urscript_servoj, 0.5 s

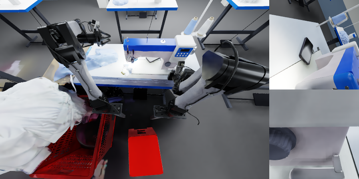R joints -18 97 6 67 -16 -7, 324 -269 51, 92 0 -38, 0 -100 -1, 0. L joints 22 124 107 -57 77 16, 478 240 212, 41 -88 -23, -37 -40 84, 42. Camera -84 -2 561, 40 6 -91, 7 -100 -3
servoj([-0.3129, 1.6858, 0.1093, 1.1735, -0.2859, -0.1280]) # right
rq_move(255) # right
servoj([0.3857, 2.1689, 1.8589, -0.9945, 1.3409, 0.2762]) # left
rq_move(140) # left

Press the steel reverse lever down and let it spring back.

servoj([-0.2942, 1.9508, 0.1412, 1.5004, -0.2783, -0.1183]) # right
rq_move(138) # left
